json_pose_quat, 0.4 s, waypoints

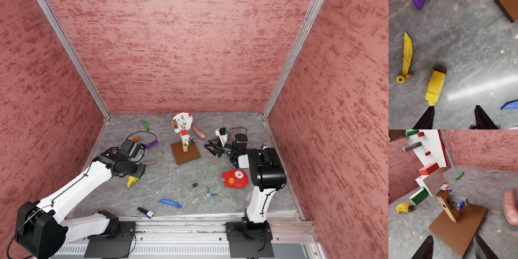R 398 -137 131, 41 89 -17, 83 -45 -34, 43. L 240 211 134, 33 -6 -94, -33 -94 -6, 46. Camera -124 -60 889, 64 0 -77, 0 -100 0
{"right": {"position": [0.398, -0.137, 0.131], "rotation": [0.438, -0.707, -0.291, -0.473], "gripper": 0.043}, "left": {"position": [0.240, 0.211, 0.134], "rotation": [0.000, 0.971, -0.169, 0.171], "gripper": 0.046}}

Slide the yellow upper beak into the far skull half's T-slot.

{"right": {"rotation": [0.438, -0.707, -0.292, -0.473], "gripper": 0.042}, "left": {"position": [0.229, 0.251, 0.101], "rotation": [0.024, 0.956, -0.269, 0.111]}}
